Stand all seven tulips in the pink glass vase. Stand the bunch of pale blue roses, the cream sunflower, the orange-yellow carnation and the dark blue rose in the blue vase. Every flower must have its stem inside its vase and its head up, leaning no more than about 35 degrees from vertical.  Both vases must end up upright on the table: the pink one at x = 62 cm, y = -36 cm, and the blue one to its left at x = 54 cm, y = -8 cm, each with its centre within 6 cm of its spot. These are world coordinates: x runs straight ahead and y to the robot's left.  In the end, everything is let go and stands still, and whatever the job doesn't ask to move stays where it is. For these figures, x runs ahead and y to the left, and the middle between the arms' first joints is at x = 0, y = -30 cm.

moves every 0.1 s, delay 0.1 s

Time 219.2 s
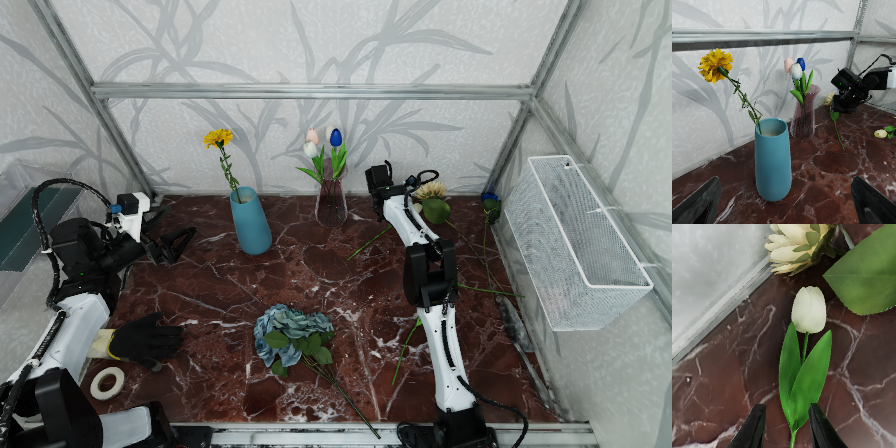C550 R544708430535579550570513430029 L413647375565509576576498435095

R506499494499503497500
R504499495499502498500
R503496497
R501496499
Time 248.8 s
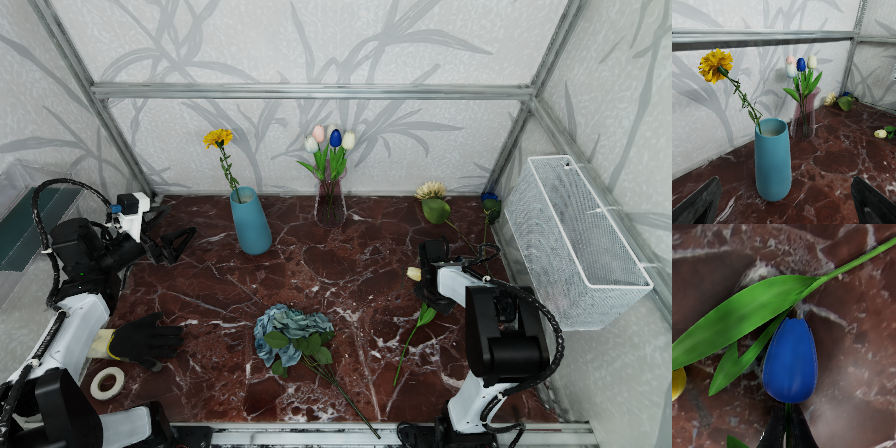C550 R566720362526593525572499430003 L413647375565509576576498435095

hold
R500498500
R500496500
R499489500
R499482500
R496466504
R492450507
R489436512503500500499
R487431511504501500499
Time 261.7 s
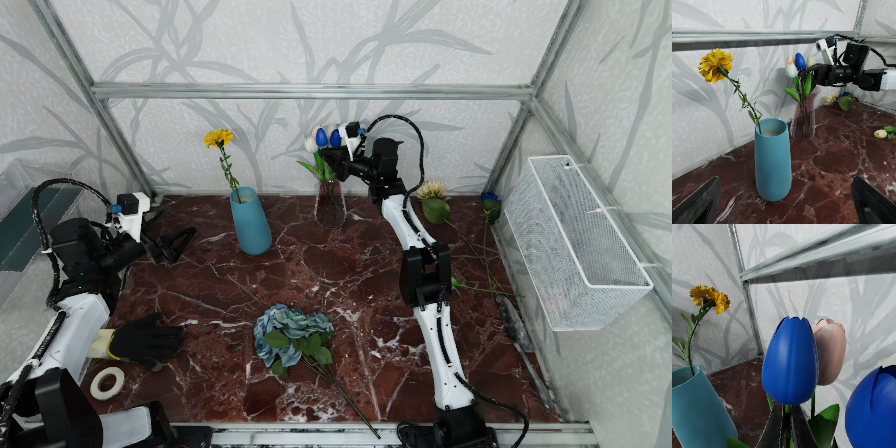C550 R486655440411496546545514588003 L413647375565509576576498435095

hold
hold
hold
R500501500499500500521
R500501500499500500521
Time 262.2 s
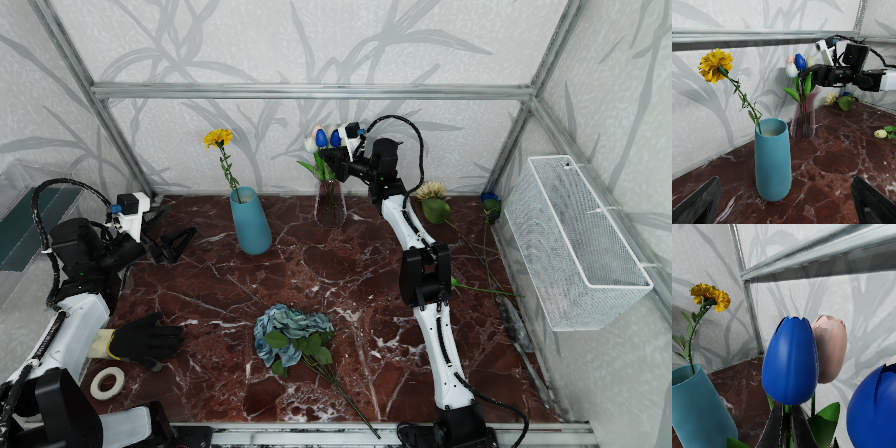C550 R486656440411496546545514588011 L413647375565509576576498435095

R500501500499500500513
hold
hold
hold
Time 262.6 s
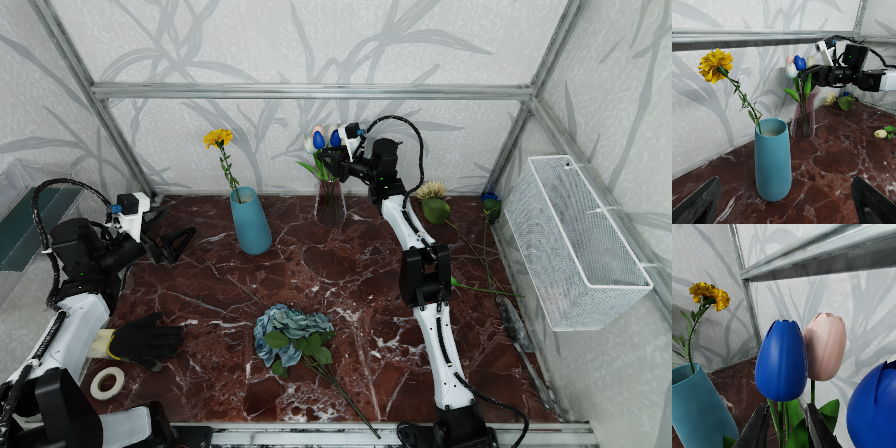C550 R486656440411497546545514588024 L413647375565509576576498435095

R502499499
R505499497
R514500492
R524496488
R536496483
R544496481497501499500
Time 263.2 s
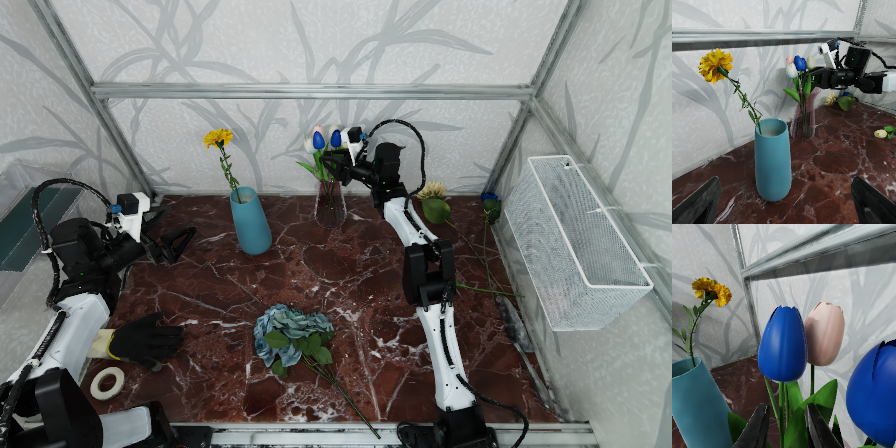C550 R490659438411497546546514588024 L413647375565509576576498435095

R539491480
R536489479498504496500
R535487478497508492500
R525480481499507492500
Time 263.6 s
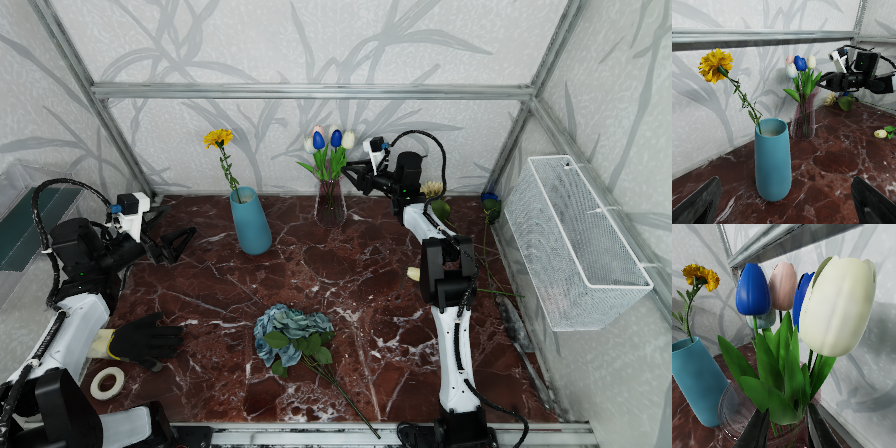C550 R505666434414505551551521584024 L413647375565509576576498435095

R524481484497510490500
R527487487496513488500
R534498487491516485500
R541500488490518483500
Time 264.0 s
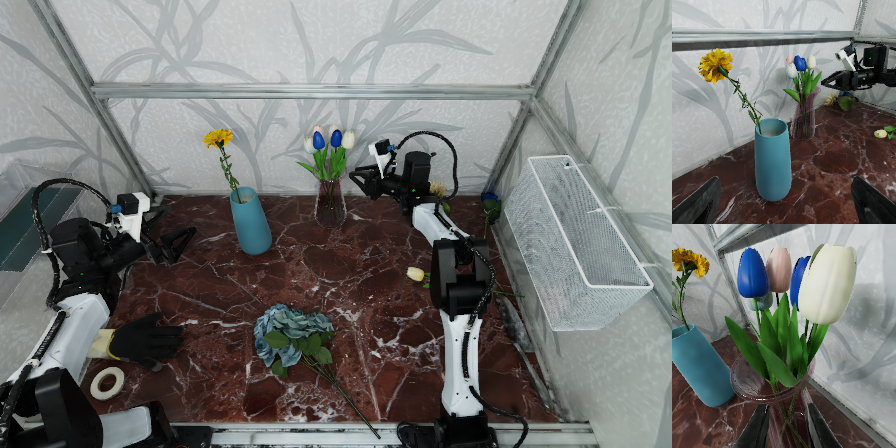C550 R510667430420518557560521577024 L413647375565509576576498435095

R544500488490519482500
R543503486489520482500
R542504485488519482500
R542506485488519482500
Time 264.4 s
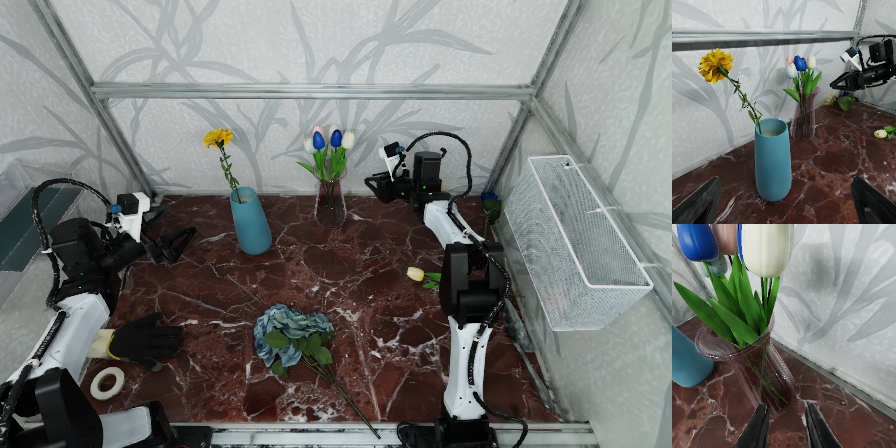C550 R522671428436539567576518562024 L413647375565509576576498435095

R543506485488519482500
R545504484488520482500
R546502484489519482500
R546498484489519482500
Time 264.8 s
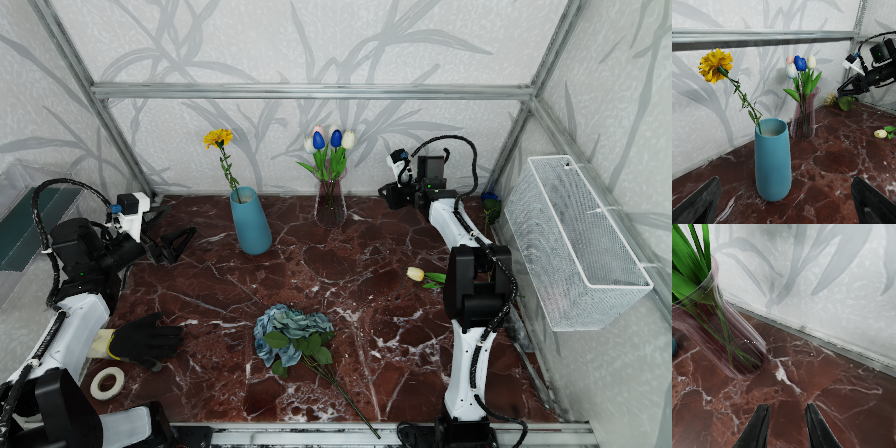C550 R533680425456560567588513546024 L413647375565509576576498435095

R547495485490519482500
R548492486491519481500
R548493487491519481505
R549496486490519481505
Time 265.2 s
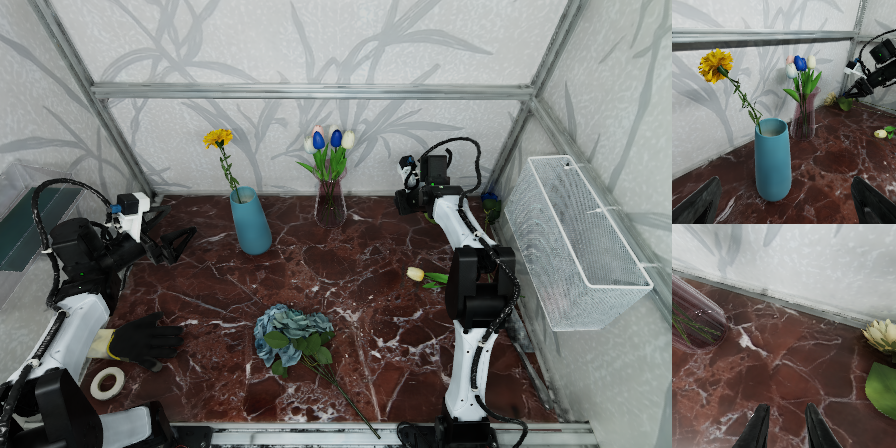C550 R545685422479574564596502529026 L413647375565509576576498435095

R550501486490520482500
R551508486488520482500
R552517485486520482500
R553521485485521483500
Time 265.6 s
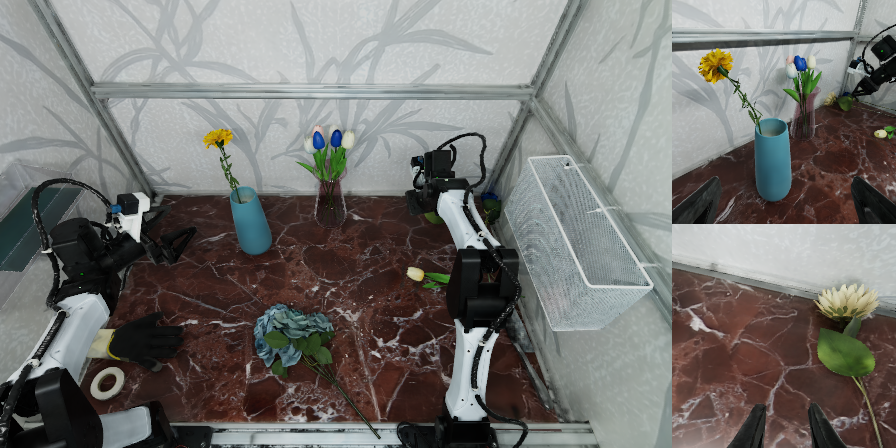C550 R557686419503582558598487514028 L413647375565509576576498435095

R540516486488516487500
R540514486489516488500
R542511487490516487500
R536507490492514489500
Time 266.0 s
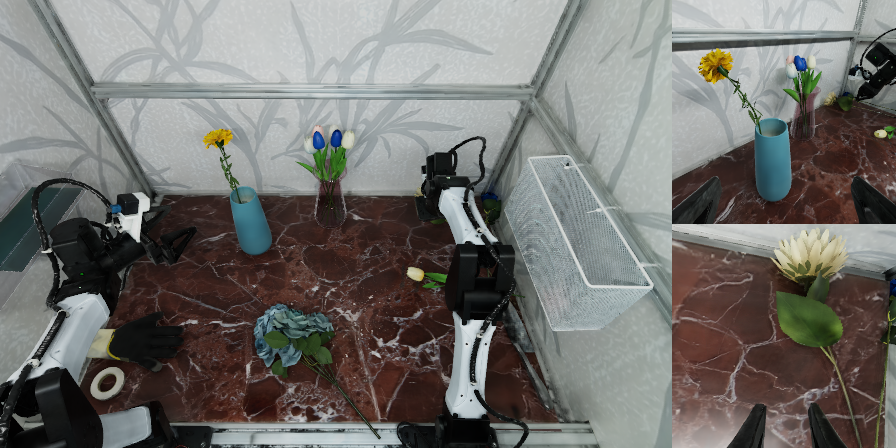C550 R568693417520587545597476503028 L413647375565509576576498435095

R540510488491515488505
R543513485490516487505
R538510487491514488500
R541512486490514488500
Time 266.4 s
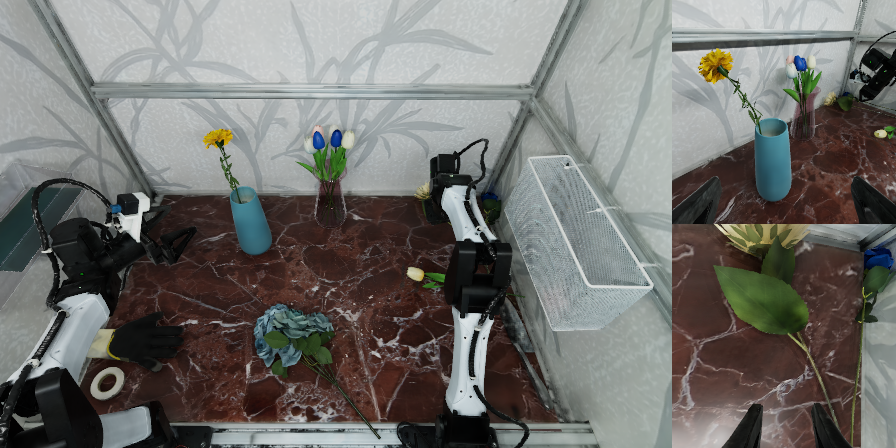C550 R579698415534587534594465494033 L413647375565509576576498435095

R543511486490515488500
R542510486491514488500
R539509485491513488500
R534507484492511490500
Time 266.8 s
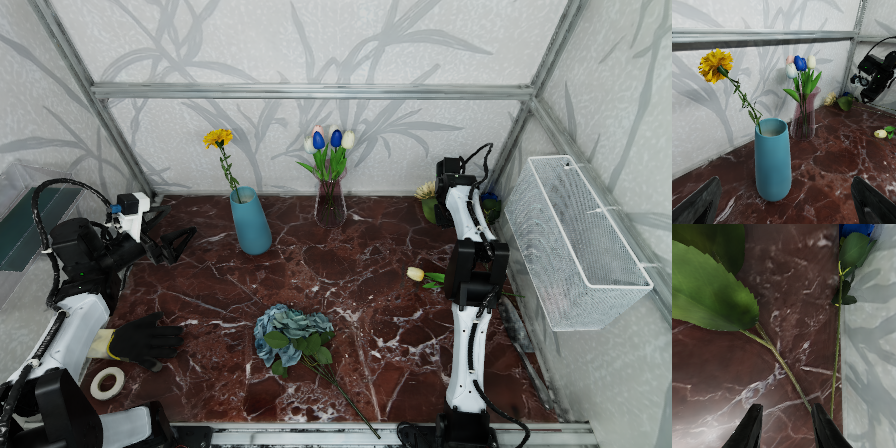C550 R590703413546586522589456488033 L413647375565509576576498435095

R528503487494509491500
R523501488495508492500
R520499490496507493500
R518499492497507494500
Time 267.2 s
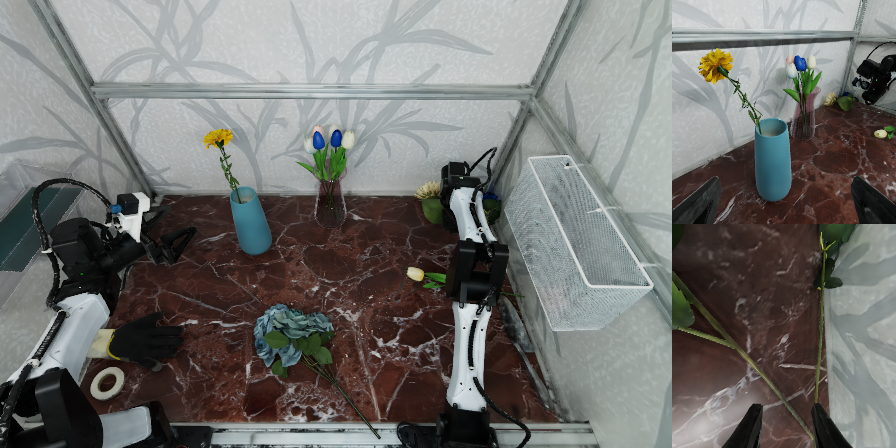C550 R596705412552584516585450485033 L413647375565509576576498435095

R516500491497506495500
R516500491497506495500
R516500491497506495500
R515499492497505495500
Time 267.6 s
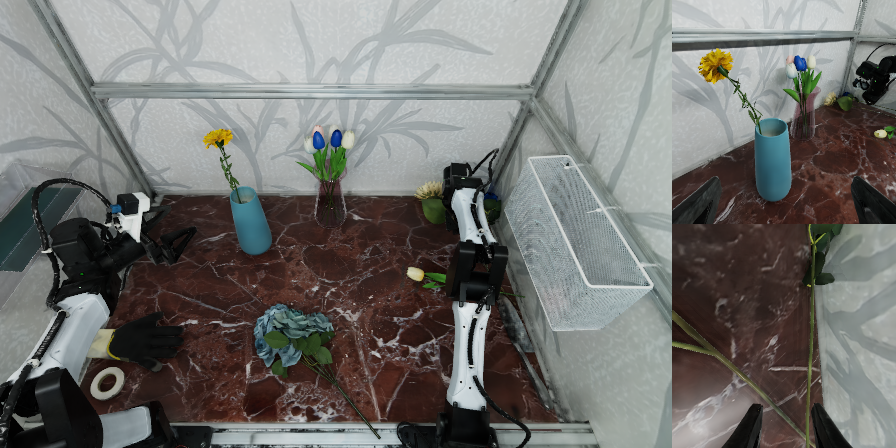C550 R599706412555583513584448483033 L413647375565509576576498435095

R512498492497505496500
R509497492498504497500
R507496493498503497500
R506497492498503497500
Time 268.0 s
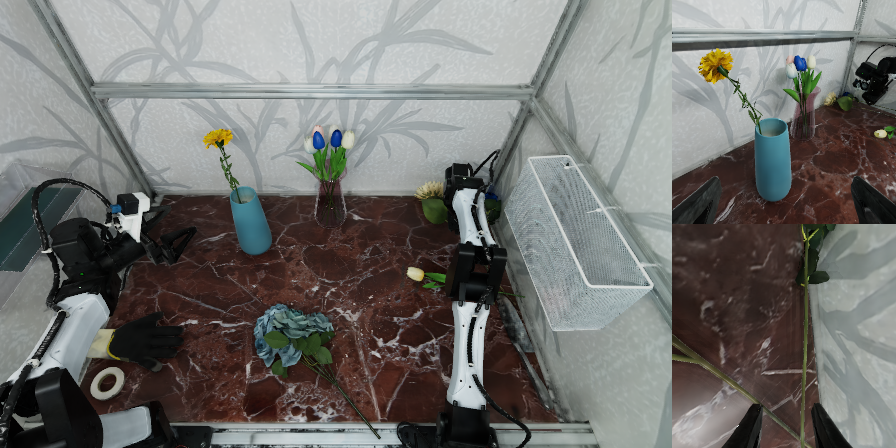C550 R600707412556582511583447483033 L413647375565509576576498435095

R506496492498503497500
R506496492499503497500
R506497494499503498500
R504497495
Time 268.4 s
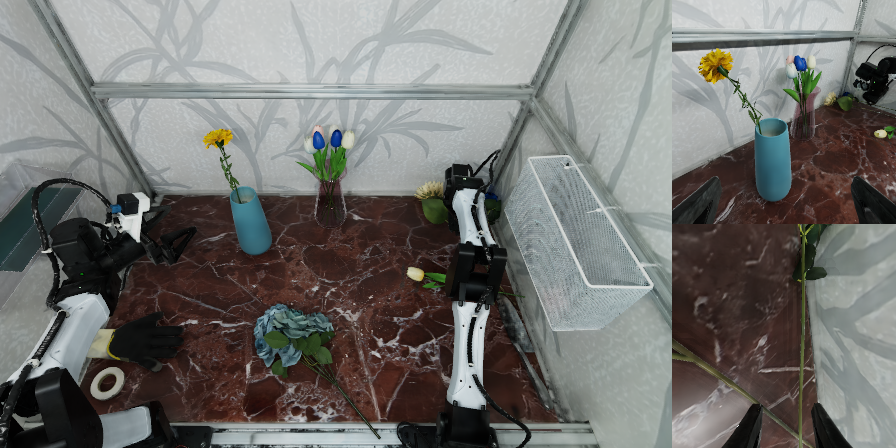C550 R601708410557582508582445483033 L413647375565509576576498435095

R503493499
R501494501
R500494502
R499494502
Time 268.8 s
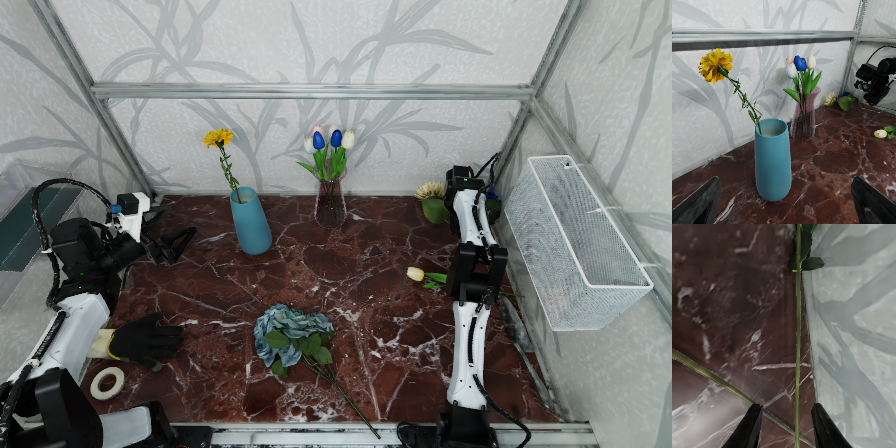C550 R602707409558581507581444481033 L413647375565509576576498435095

R499495502
R499498501
R499498501
hold
